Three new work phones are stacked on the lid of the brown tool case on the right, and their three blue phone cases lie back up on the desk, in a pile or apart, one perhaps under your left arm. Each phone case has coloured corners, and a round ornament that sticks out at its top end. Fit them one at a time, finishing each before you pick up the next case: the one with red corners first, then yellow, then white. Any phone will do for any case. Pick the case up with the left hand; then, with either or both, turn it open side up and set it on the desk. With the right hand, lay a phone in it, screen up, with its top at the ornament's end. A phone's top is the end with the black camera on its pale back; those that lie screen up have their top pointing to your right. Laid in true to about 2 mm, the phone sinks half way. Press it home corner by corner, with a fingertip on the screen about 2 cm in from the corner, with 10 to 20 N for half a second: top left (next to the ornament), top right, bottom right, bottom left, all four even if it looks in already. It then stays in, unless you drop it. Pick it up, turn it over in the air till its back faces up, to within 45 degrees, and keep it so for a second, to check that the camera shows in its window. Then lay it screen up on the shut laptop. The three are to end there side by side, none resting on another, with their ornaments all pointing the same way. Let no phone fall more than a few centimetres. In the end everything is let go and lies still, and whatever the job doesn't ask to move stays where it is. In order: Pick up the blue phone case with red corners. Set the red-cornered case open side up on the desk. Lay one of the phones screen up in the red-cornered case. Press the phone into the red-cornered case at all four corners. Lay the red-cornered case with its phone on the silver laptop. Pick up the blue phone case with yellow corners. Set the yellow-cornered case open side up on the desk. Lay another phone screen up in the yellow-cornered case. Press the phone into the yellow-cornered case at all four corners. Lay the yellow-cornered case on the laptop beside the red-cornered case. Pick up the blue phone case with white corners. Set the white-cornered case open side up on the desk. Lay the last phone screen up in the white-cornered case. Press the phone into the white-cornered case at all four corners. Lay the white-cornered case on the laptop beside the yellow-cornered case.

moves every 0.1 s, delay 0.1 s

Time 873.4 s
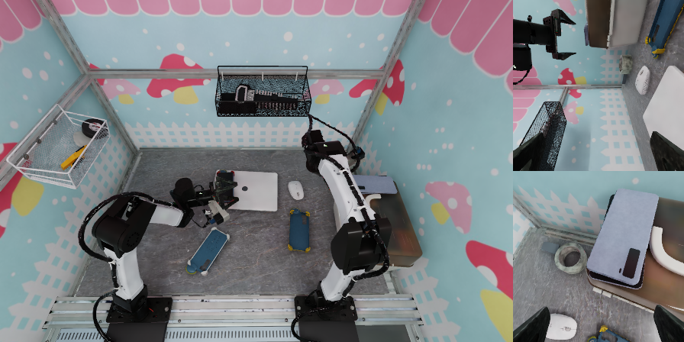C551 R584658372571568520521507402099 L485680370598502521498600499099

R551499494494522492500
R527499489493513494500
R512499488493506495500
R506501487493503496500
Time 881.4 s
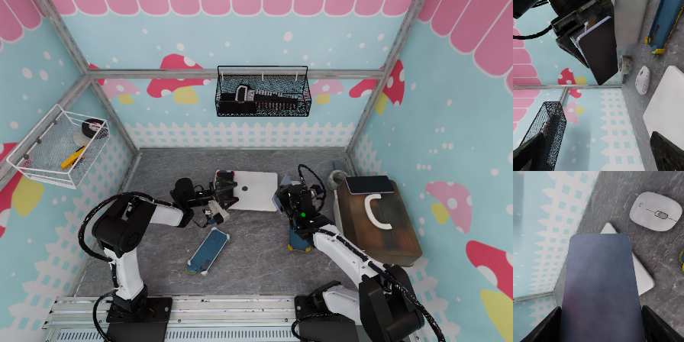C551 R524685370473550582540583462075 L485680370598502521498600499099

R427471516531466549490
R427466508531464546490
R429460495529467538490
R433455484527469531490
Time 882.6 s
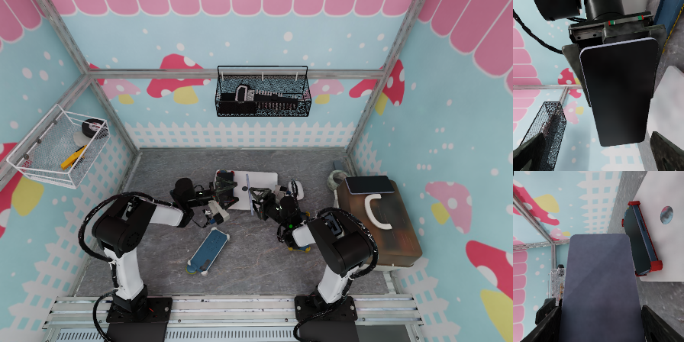C551 R495687371427513567506599488075 L485680370598502521498600499099

R497472495511497506490
R497474496510498505490
R498477498509499505490
R499480499508499504490
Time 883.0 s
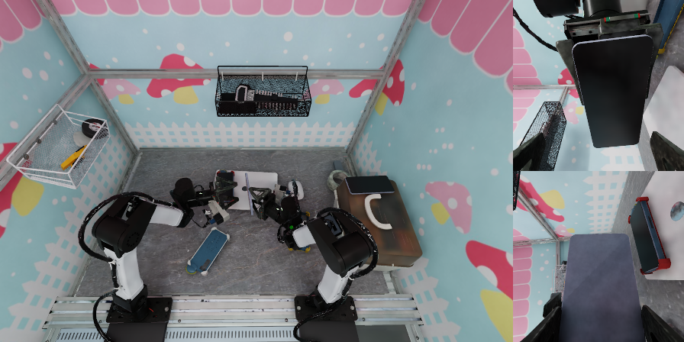C551 R495684370425508566504600492075 L485680370598502521498600499099

R499484499506500503490
R500490500504500502490
R500495500
hold
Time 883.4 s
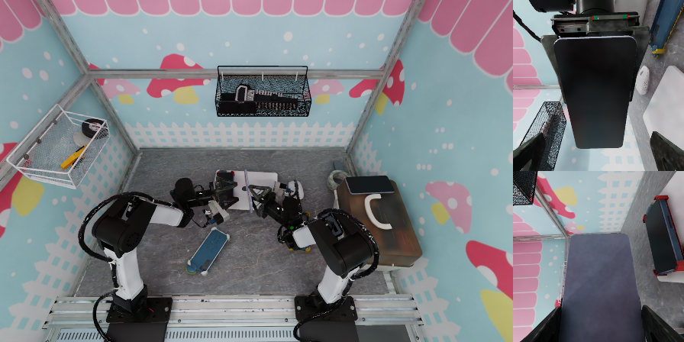C551 R494680370425501566500600499075 L485680370598502521498600499099

R501503501
R501504501
R501504501
R500503501
R501503501
R501503501
R500503501
R500503501
R500503501
R500503500
R500503500
R500503500
R500502500
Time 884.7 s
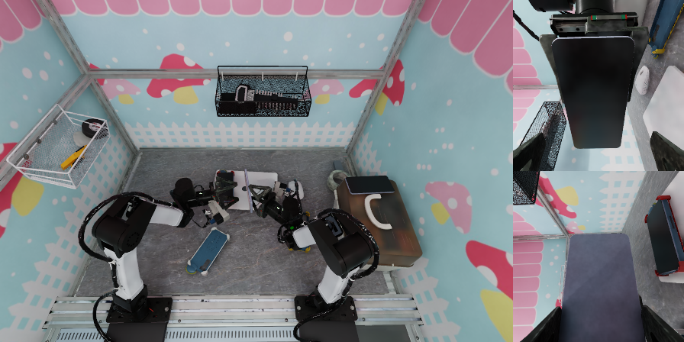C551 R494680370425501566500600498075 L485680370598502521498600499099

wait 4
R497501498500499500490
R493501495499498500490
R487501490499496500490
R483501487500495500490
R487500490500496500490
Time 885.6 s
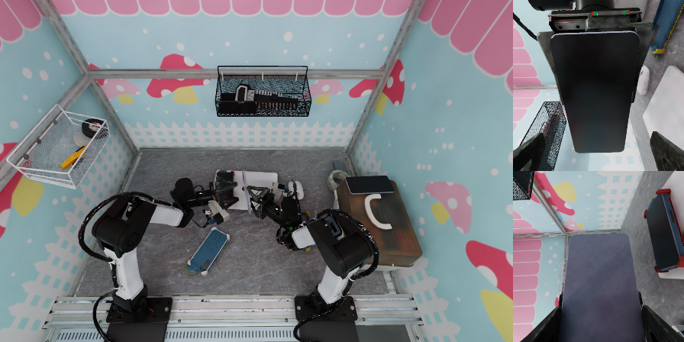C551 R491680367422502563501600497075 L485680370598502521498600499100

R490499492500496500490
R492500493
R491499493500497500490
R490499492500497500490
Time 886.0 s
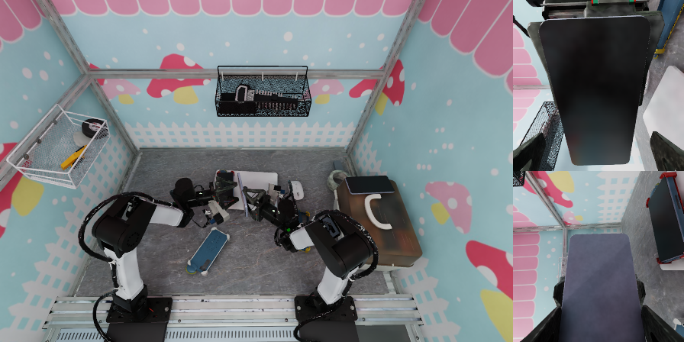C551 R488680365420503560501600497075 L485680370598502521498600499100

R494499494
R494498495501498500490
R494498495
R493498494501497500490
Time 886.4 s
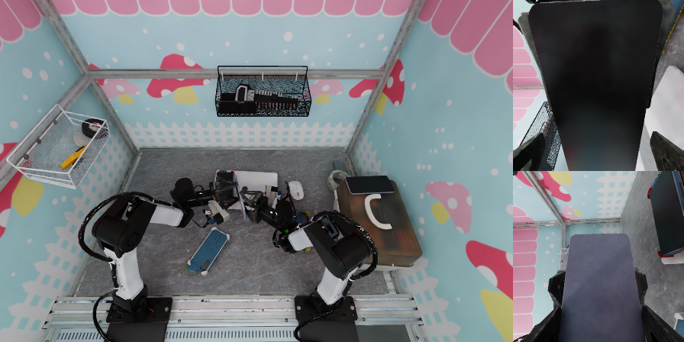C551 R486681363419503558501600497075 L485680370598502521498600499100

R495498496
R497498498
R498498499
R498498499
R498498499
R498498499
R499498499
R499498500
hold
R500498500
R500498500
R499498500
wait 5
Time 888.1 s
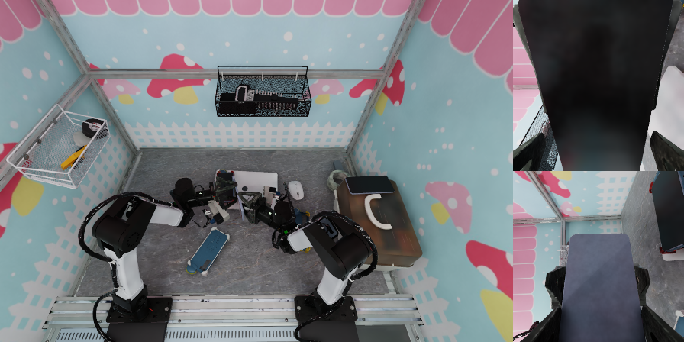C551 R485681362418503557502600497075 L485680370598502521498600499100

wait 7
L500500500500500500491
L500500500500500500491
L500500500500500500482
L500500500500500500482
L500500500500500500482
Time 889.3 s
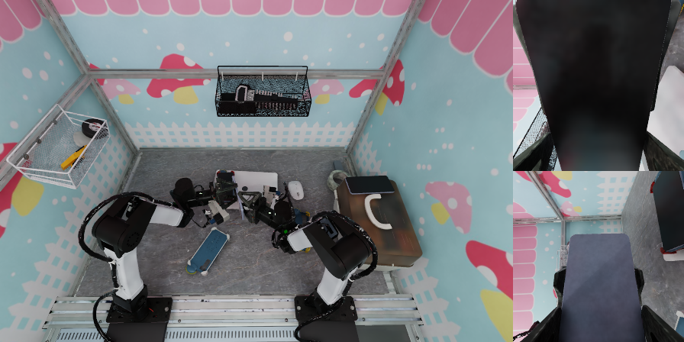C551 R485680363418502557501600498075 L485680370598502521498600498076

L500499500500500500484
L500499500500500500486
L500499500500500500491
L500499500500500500491
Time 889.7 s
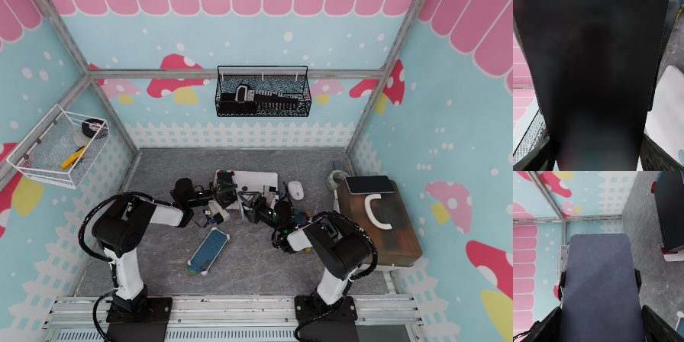C551 R485680363418502557501600498075 L485680370598502521498600498075

L500499500500500500491
hold
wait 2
R501501499500500500526
R501500499500500500526
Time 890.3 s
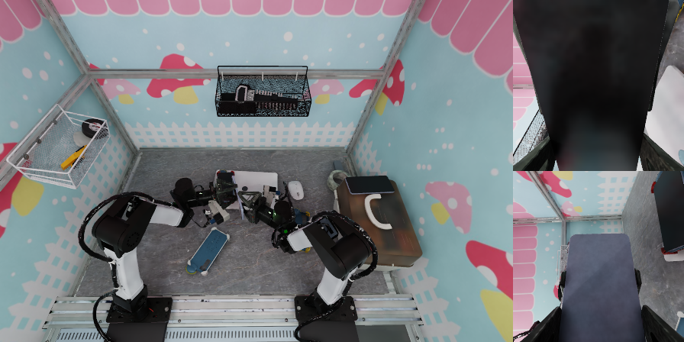C551 R485680363418502557501600498082 L485681370598502521498600498075

R501501500499500500517
R501506500 L500496500
R501508500497501499500 L500495501503500499490
R500508500 L500495501503500499490
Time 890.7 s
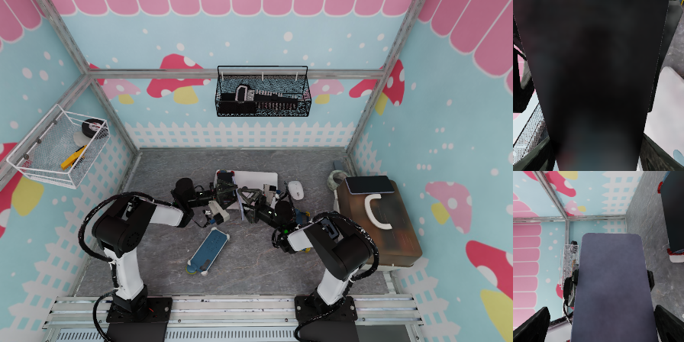C551 R485678362418500557500600500099 L485682370598503521497600496075

R500508500 L500495501503500499490
R500508500 L500495501503500499490
R501508500 L500495501
R501507500 L500496500
R505507503 L500497500
R508507506498503499500 L500498500
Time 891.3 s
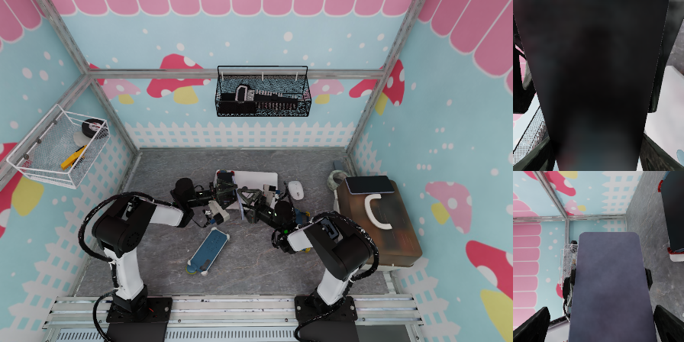C551 R484678362418500557500600500099 L485681370598502521498600498075

R518507514498506499500
R528507521498509499500
R541507529498513499500
R547507531498515499500
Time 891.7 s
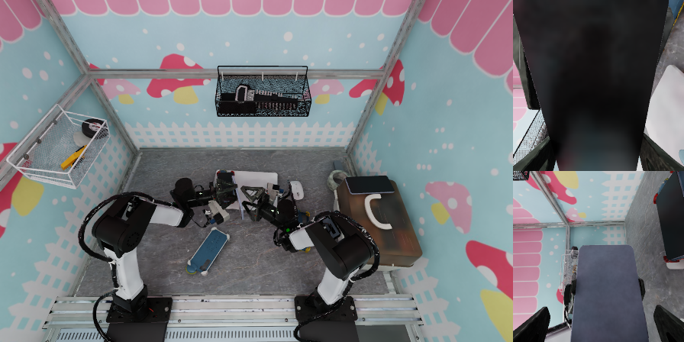C551 R491678368422500563500600499099 L485680370598502521498600499075

R557507534498517499500 L501500499492499500490
R566506536498519499500 L501500497485498500490
R573506534498521499500 L503501494471496501490
R573505531498521499500 L505500490459494502490
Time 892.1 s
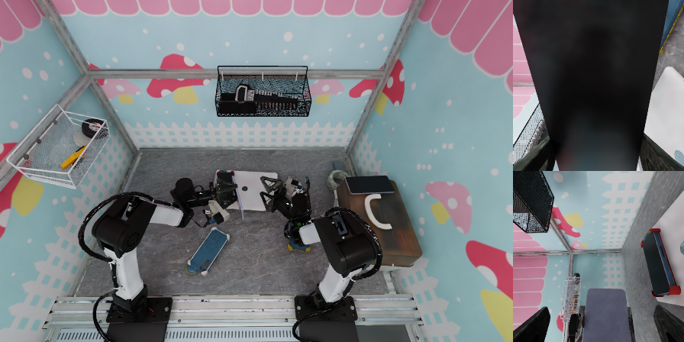C551 R512679380438501578500600499099 L484681370597504522498599489075

R557505521499516499500 L505499486451491503490
R543504515499512499500 L507502483446490503490
R523504507499506500500 L507509483442488505490
R511504504499503500500 L506514484440487506490
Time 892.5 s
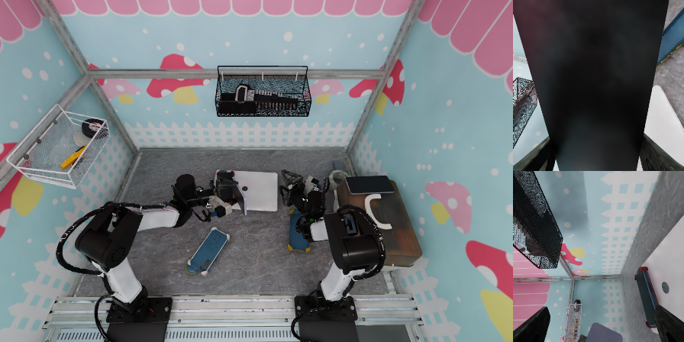C551 R527679385450501587500600499099 L486678367595517527500586449075

R505504502 L505513485440484507490
R504504501 L505508485442482508490
R504504501 L504504483444480509490
R504503501 L504503481445479510490
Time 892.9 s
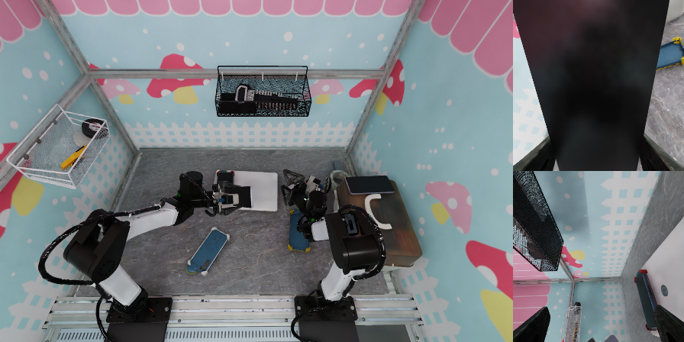C551 R528679385450501587500600498099 L488681364588538527506547412075

R503503501 L502505479446477511490
R503502501 L501506477447475513490
R501502500 L501511474449473515490
L502517473451471517490
